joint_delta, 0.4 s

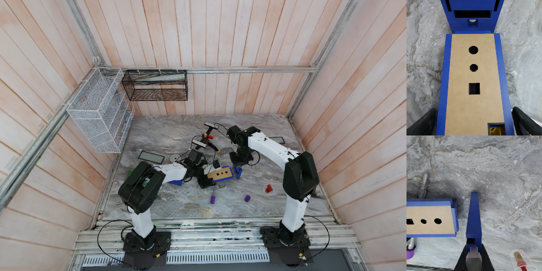R joints 29 110 91 -70 1 18, 317 -132 96, 1 -1 -100, 20 -98 1, 12. L joints -34 104 52 -4 30 35, 289 6 30, 12 -68 -72, -98 -20 2, 89. Camera -117 59 880, 63 -1 -78, -2 -100 0

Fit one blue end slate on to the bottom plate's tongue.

R500500500500500500488 L498501505505494496497
